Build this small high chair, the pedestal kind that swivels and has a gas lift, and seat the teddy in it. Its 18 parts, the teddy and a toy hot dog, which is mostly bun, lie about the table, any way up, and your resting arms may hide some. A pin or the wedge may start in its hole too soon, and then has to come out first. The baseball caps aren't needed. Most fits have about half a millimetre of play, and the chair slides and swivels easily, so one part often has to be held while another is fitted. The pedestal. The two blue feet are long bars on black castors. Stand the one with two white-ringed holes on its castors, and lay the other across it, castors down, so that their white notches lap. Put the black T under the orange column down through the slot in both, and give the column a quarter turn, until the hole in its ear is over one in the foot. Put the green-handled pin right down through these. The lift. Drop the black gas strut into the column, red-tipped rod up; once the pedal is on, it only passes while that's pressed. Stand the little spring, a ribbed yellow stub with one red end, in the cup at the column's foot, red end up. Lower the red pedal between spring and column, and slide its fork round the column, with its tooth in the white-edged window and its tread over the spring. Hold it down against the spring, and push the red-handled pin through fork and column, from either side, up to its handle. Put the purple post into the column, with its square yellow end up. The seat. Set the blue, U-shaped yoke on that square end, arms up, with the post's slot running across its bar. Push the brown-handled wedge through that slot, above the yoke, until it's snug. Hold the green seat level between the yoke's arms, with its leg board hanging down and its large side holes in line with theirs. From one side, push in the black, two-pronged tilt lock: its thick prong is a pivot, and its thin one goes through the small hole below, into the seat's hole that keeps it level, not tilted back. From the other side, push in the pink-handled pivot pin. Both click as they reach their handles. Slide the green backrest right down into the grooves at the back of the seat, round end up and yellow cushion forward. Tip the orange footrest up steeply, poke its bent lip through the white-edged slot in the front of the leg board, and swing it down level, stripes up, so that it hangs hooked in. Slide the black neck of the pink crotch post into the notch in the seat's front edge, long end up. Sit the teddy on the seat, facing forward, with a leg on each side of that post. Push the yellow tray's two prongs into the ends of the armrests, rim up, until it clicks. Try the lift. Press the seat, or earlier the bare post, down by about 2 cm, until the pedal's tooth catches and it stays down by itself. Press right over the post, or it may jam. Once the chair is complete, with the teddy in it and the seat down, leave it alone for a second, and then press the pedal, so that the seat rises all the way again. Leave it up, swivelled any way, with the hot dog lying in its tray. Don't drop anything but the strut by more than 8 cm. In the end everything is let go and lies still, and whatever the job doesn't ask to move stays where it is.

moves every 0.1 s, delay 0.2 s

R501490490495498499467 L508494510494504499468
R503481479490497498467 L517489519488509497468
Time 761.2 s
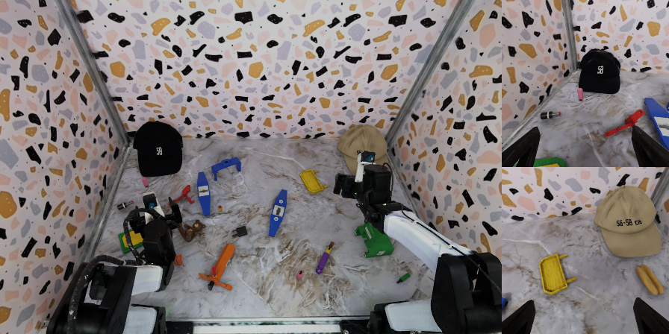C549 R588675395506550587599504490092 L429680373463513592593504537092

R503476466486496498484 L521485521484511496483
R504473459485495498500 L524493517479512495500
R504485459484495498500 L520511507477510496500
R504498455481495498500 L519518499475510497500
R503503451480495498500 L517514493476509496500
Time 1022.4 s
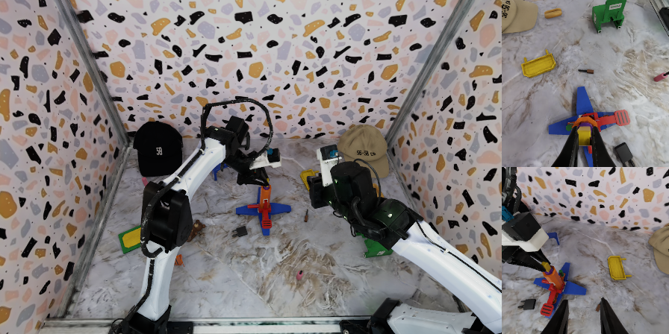C549 R545642370477547585596499527029 L518670384570571492490499401012

hold
L499504500500500501490
L497509501499499503490
L496513501498499505490
L495517501498499506490
L494521501497499507490
L493525501497499508490
L492529501496499510490
L491533501496498511490
L490538501495498512490
L489542501495498513490
L488546500494498514490
L487550500493498514490
L486552500493498515490
L486554499493498515490
L486553499492498515490
L486552499493498515490
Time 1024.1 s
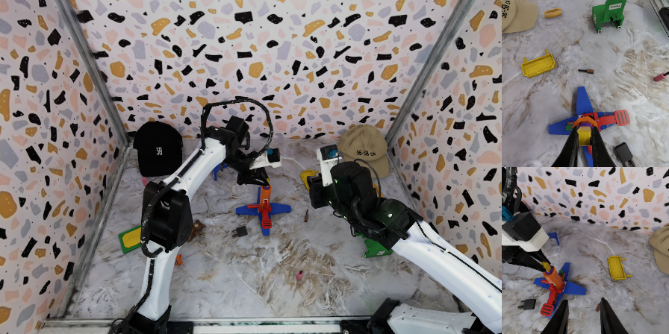C549 R545642370477547585596499527029 L518670384570571492490499401012

L487549499493498514490
L487547499493498514490
L488541499494498512490
L490536499494498511490
L491532499495498510490
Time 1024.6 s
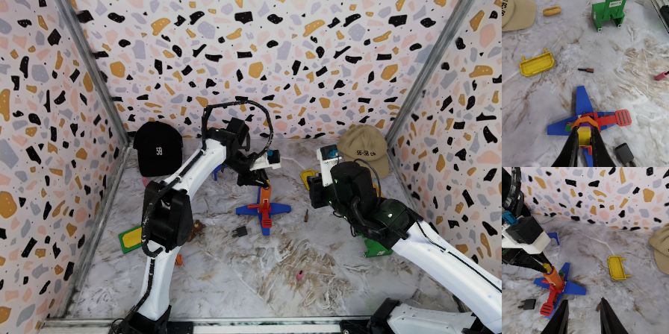C549 R545642370477547585596499527029 L518671384570571492489499401012

L492528499495499509490
L493525500496499508490
L494521500497499507490
L495517500497499506490
L496513500498499505490
L497510500498499504490
L498506500499500502490
L499502500
L500498499500500500490
L501496500
L502494500501501499490
L501494500
L501494500
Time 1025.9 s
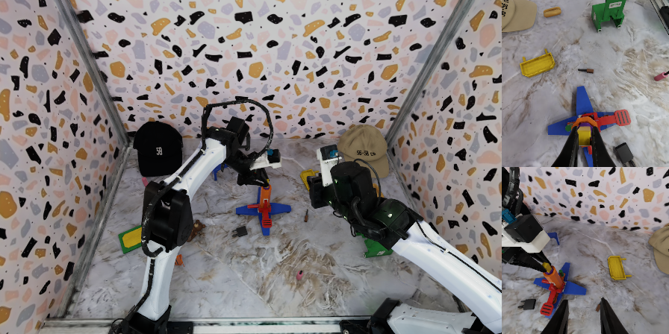C549 R545642370477547585596499527029 L518671384570571492489499401012

L501494499
L501494499
L501494500
L501494499
L501494500
L501495500
L501495500
L501495500
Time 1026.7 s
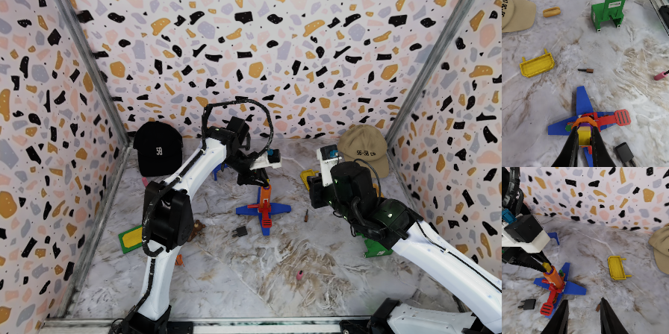C549 R545642370477547585596499527029 L518671384570571491489499401012

L501495500
L501495500
L501495500
L501497500
L500499500500500500490
L500499500500500500521
L500499500500500500521
L500500500500500500517
L497507498
L496509499498499503500
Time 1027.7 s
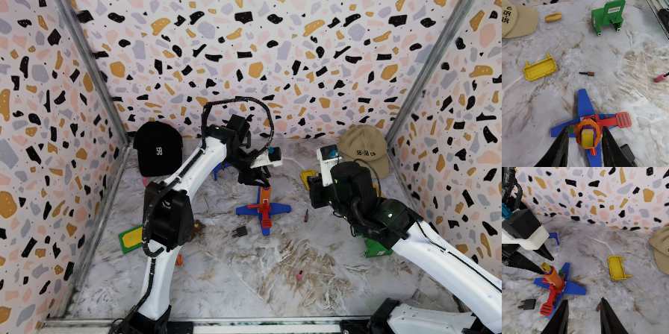C549 R545642370477547585596499527029 L519668384571569492488501401031

L496509499498499503500
L487502499498499503500
L478494501498499503500
L469493510499496502500
L462493522500492502500
L460499528500489502500
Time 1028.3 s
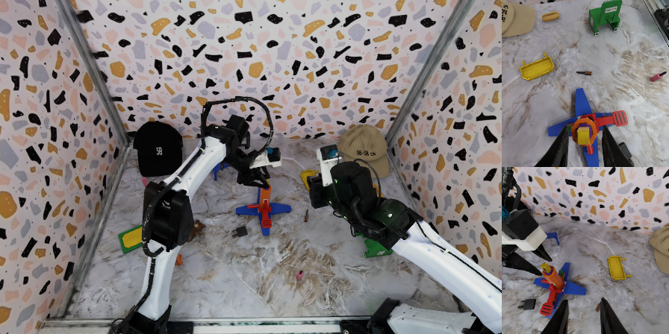C549 R545642370477547585596499527029 L516667384571570491488499401031

L462505529500488502500
L465513530499488502500
L466518532499487502500
L475518526498490502500
L474524526498489502500
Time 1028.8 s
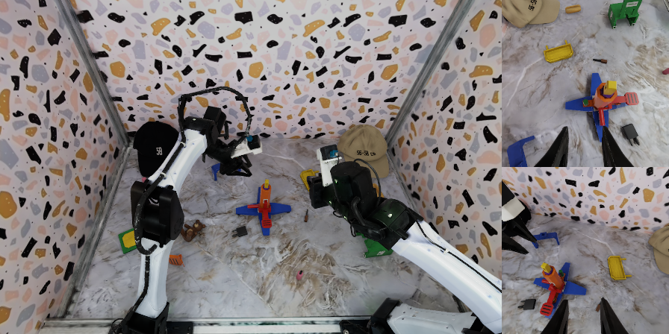C549 R545642370477547585596499527029 L502665395572570503502501400031

L471527527497488503500
L465528531498486503500
L471522527498488502500
L470525526498488502521
L470528526498487502521
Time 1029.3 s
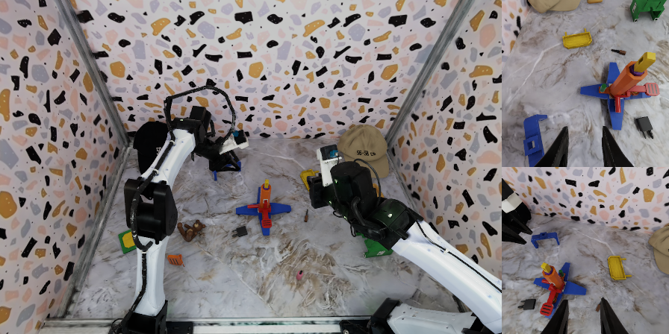C549 R545642370477547585596499527029 L491670404571569513517501401036

L465532528498486502510
L471527524498488502500
L469526525499488502500
L469527524499488502500
L468530523498487502500
